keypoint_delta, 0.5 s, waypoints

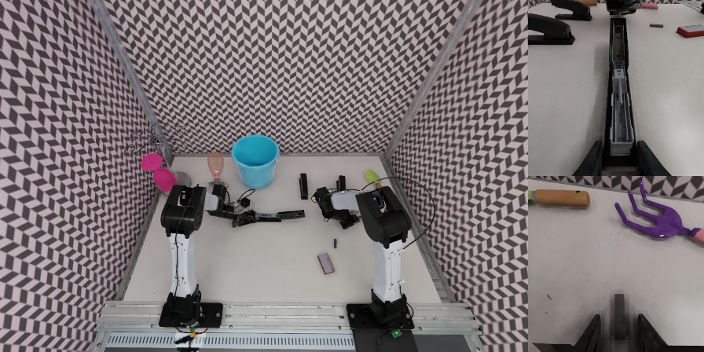R 379 872 483, 77 60 19, 25 -1 -97, 35. L -55 872 486, 92 38 -1, -1 -2 -100, 31. Camera 885, -1 77 64, 100 2 0

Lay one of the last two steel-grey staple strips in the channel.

R500502500507502469492502529 L500500500500500512500500488
